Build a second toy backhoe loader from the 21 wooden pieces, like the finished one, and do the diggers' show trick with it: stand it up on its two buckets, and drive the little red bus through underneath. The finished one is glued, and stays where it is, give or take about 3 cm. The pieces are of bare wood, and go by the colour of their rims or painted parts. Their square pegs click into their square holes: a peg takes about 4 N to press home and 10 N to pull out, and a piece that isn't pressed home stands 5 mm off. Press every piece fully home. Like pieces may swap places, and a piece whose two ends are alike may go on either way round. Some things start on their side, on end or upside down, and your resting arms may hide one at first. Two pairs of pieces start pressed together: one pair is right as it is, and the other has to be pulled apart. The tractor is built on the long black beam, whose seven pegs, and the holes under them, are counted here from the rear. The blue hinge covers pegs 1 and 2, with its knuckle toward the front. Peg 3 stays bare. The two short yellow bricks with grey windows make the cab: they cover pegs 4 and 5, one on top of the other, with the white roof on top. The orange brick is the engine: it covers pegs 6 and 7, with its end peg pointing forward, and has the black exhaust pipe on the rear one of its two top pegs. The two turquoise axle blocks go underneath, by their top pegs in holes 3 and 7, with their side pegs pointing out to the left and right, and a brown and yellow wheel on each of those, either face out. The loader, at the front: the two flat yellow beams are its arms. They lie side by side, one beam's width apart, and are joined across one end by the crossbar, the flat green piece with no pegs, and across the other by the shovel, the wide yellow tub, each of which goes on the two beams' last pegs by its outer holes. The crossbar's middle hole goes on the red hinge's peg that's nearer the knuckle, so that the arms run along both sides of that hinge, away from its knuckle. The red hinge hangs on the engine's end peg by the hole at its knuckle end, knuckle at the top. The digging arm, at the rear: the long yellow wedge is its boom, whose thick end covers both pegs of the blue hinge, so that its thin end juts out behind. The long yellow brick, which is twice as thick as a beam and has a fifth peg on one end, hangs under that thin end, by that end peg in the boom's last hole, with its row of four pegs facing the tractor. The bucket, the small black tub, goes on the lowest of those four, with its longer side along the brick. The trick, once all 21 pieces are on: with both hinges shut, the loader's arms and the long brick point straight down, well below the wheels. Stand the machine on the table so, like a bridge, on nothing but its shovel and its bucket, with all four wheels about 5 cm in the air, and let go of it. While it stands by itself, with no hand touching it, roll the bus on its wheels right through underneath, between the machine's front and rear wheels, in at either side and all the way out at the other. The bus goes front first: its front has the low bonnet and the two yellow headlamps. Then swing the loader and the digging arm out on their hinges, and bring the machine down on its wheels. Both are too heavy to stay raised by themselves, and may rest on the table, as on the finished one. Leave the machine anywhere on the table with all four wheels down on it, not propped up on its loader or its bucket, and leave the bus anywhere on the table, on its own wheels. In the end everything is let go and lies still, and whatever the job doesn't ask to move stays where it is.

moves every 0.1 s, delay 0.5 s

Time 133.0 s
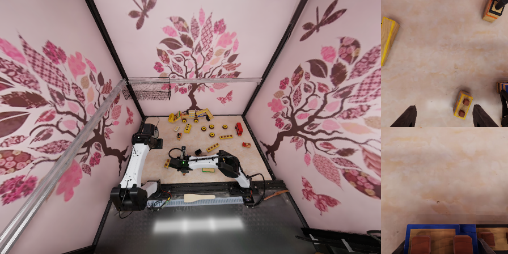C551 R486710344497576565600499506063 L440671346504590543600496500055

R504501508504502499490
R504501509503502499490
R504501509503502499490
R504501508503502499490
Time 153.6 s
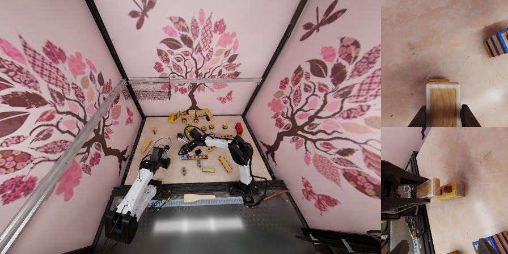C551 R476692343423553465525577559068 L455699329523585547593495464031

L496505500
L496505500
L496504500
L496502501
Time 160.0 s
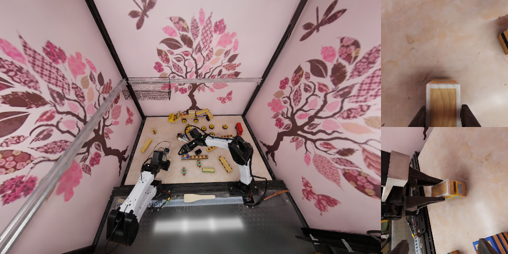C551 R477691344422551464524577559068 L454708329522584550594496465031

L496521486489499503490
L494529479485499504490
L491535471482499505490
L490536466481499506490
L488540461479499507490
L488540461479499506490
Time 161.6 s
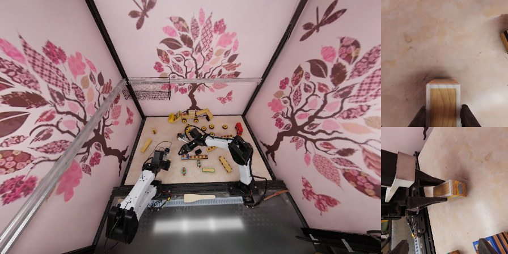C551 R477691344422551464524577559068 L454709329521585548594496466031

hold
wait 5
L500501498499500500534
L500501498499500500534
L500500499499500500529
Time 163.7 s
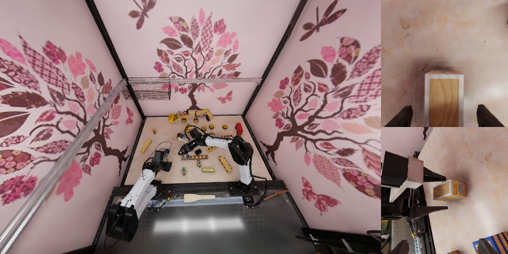C551 R477691344422551464524577559068 L453711327519588543594496467063

L486453518498502501500
L484460541497505501500
L477473561498506500500
L473477570502509499500
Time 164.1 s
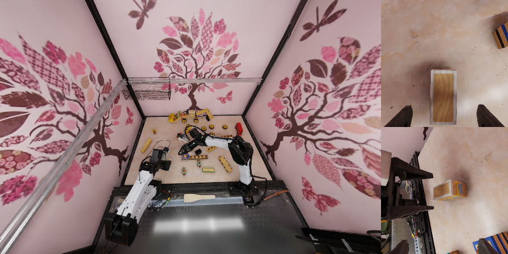C551 R477691344422551464524577559068 L453698326519586548594497467063

L465483573507509499500
L460485575511510499500
L452495572512510499500
L447502568513509499500
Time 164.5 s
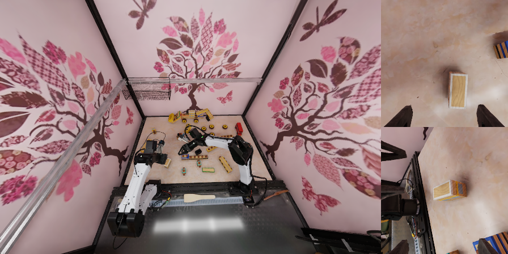C551 R477691344422551464524577559068 L445686335516590540596496472063

L442509561513509500500
L440511558514509500500
L442515551514508501500
L446517545514507501500
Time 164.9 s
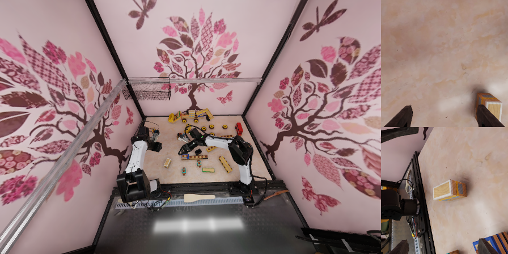C551 R477691344422551464524577559068 L431687355518591536595493471063

L464518533513507501500
L479517527512507501500
L491511521511506501500
L496508518510505501500
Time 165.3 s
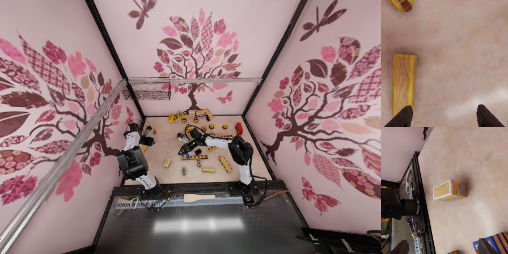C551 R477691344422551464524577559068 L410696369520590539595492469063

L499504513508504500500
L501501509507504499500
L501498508506503499500
L502497507506503499500
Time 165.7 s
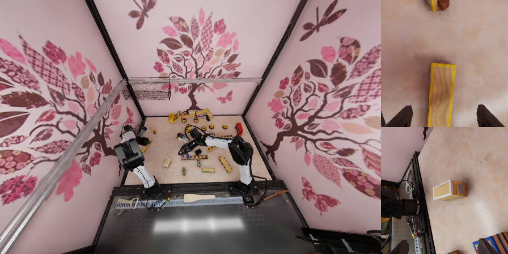C551 R477691344422551464524577559068 L401705375520589541594494468063

L502497506505503499500
L502498505505503499500
L502497505505503498500
L502497505505503498500
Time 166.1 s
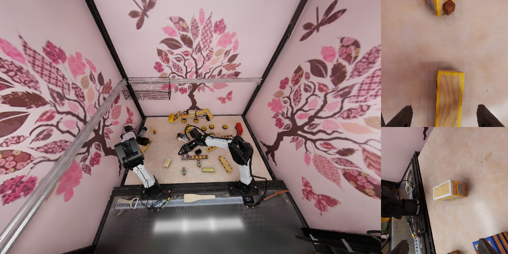C551 R477691344422551464524577559068 L400707377519588544594496466063

L503497505505503498500
L503497505504503499500
L503497505504503499500
L502497505504503499500
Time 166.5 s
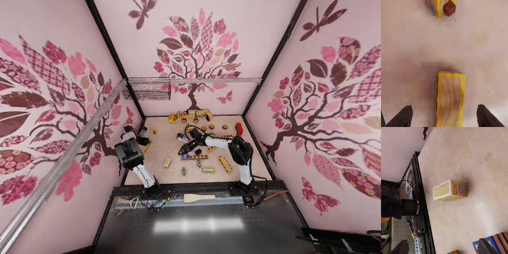C551 R477691344422551464524577559068 L400707377519587545594497466063

L501497505504503499500
L501497505504502499500
L506502507504504499505
L510507510504505499505
L512515513504505499500
L514522516504505498500
L511519516505504499500
L507514515505502499500
L504506514506501499500
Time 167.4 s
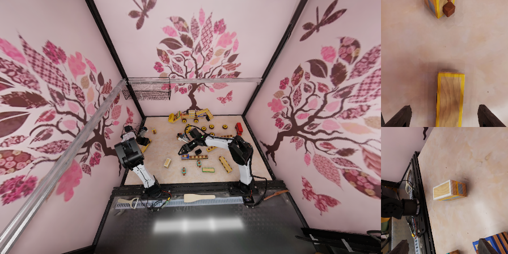C551 R477691344422551464524577559068 L400707377519587545594497465067

L503503514506501499500
L503502511505501499500
L503501508504501499500
L504499506504501499500
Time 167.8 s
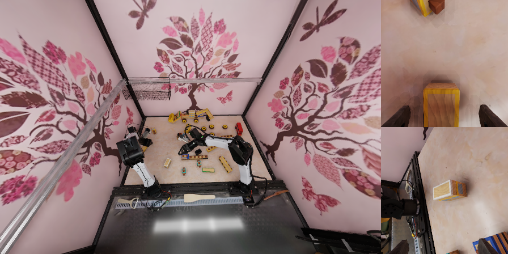C551 R477691344422551464524577559068 L403715379522588543592496462068

L503499506503501499500
L504499505503502499500
L503498506503502499500
L503498505503502499500
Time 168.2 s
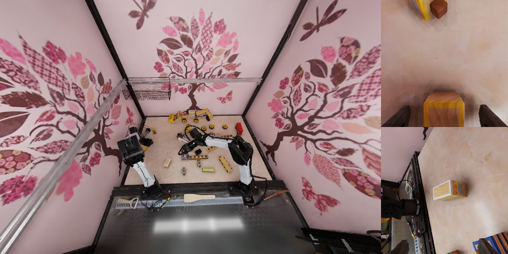C551 R477691344422551464524577559068 L403716381521587545593497462068

L503498505503502499500
L503498505503502499500
L503498505503501499500
L503498505503501499500
L503498505503501499500
L502498505503501499500
L502498505503501499500
L502499504503501498500
L503499503502501498500
L503499503502501498500
L503499503
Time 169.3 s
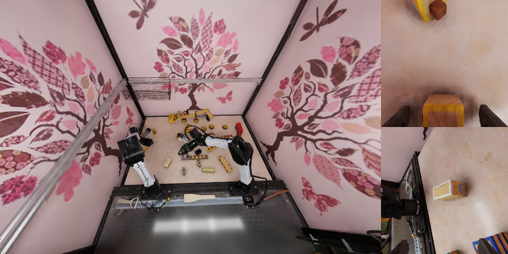C551 R477691344422551464524577559068 L403716382521587545592498462068

L503500503
L503499503
L503499503
L503499503
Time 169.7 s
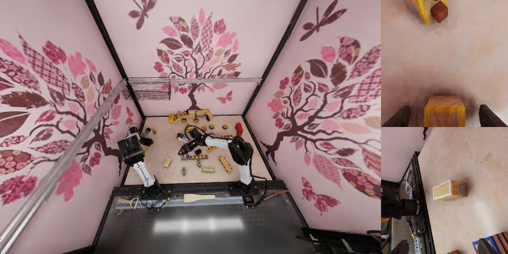C551 R477691344422551464524577559068 L403716382521586546592498462068

L503499503
L503499503
L502499502
L502499502
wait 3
L500500500500500500460
L500501500500500500460
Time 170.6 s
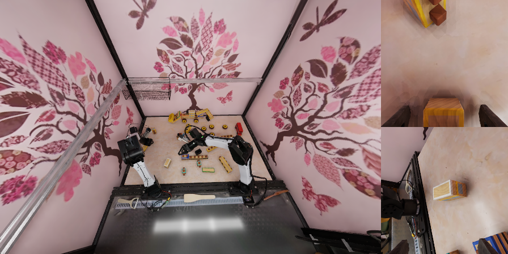C551 R477691344422551464524577559068 L404716383522586547592497461068

L500501500500500500460
L500500500500500500470
L500501500500500500470
L500501500500500500470
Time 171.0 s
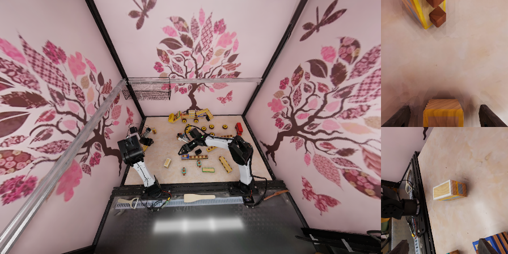C551 R477691344422551464524577559068 L404716383522585547592497461050

hold
hold
hold
hold
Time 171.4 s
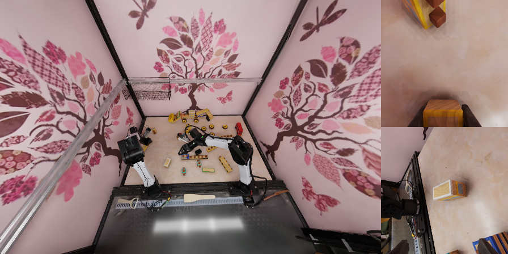C551 R477691344422551464524577559068 L404716383522585547592497461031

R503497507500501500500 L500490499
R506493513500503500500 L500480499
R513486527501506501500 L501466499
R518478538501509501500 L501451499
R525467550502512502500 L513442502502504501490
R531458557503514502500 L525438502503508502490
R537454557503515502500 L549450498502515501490
R542451554503516502500 L565462494501520501490
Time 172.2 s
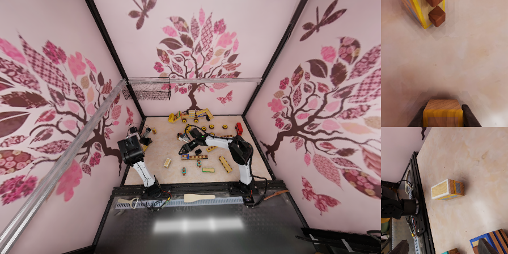C551 R478692345422552465526578557068 L404716382523586546592496461031

R546449548503516502500 L573471488500524501490
R548446545504516502500 L575474484501525501490
R545456538504514502500 L573478476501525501490
R542468533504513502500 L571480472501525501490
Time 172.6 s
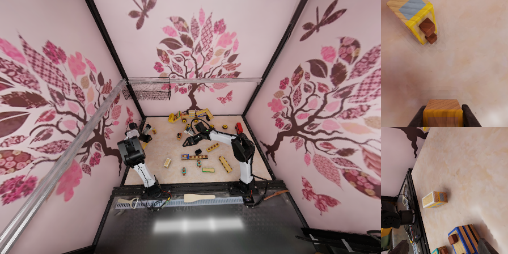C551 R488686365418553478536578551068 L410703384526586545590496456031

R527489518503508502500 L569481467501525501490
R514502509503504501500 L567481465501526501490
R505507501503501501500 L564482459501526501490
R500504501504500502500 L561483455501527500490
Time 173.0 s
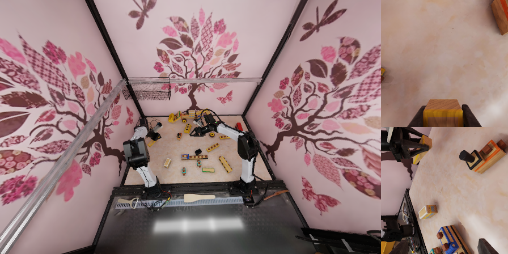C551 R502678380415553491544578545068 L432698383535586537577496437031

R499498502505499502500 L557484449501527500490
R498494502505499502500 L554485446501527500490
R497492502505499502500 L548485443501527500490
R497492501504499502500 L544486442501526500490
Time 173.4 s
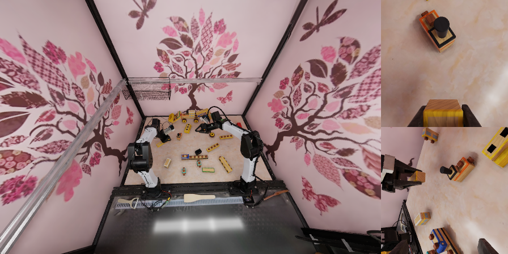C551 R512680388415553499549578539068 L459695374544586524554496416031

R497493501504499502500 L532489450501522500490
R498493500504499502500 L523492457501518500490
R498493500504499502500 L513497470501512500490
R498494500503499502500 L508501477501509500490
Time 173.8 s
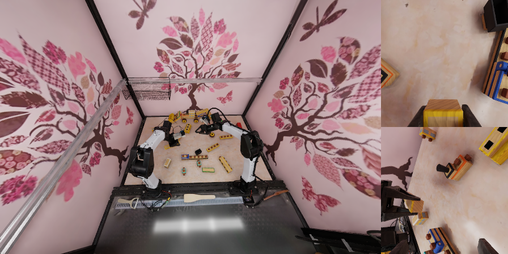C551 R512681388415553499548578540068 L476693362549586512531496405031

R498493500503499501500 L504501485501506499490
R498493500503499501500 L502500491502504499490
R498493500503499501500 L501497496503503498490
R498493500503499502500 L502496497503502498490
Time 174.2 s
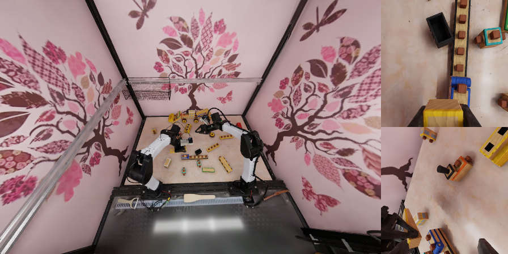C551 R512681388415553500548578541068 L489692347550586500507496400031

R498493500503499501500 L502497497503502498490
R498493500503499501500 L502497497503502498490
R498493500503499501500 L501497497503502499490
R498493500503499501500 L501497498503501499490
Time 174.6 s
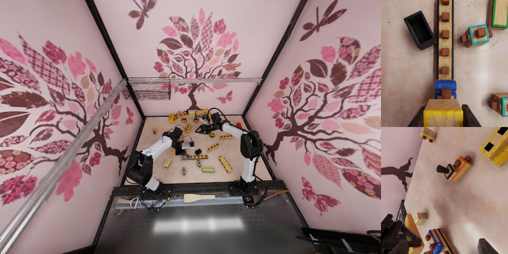C551 R512681388415553500548578541068 L490695343550587496503494400031

R499493500503499501500 L500496498503501499490
R499493500 L499495498
R499493500 L499493499
R499493500 L499492499
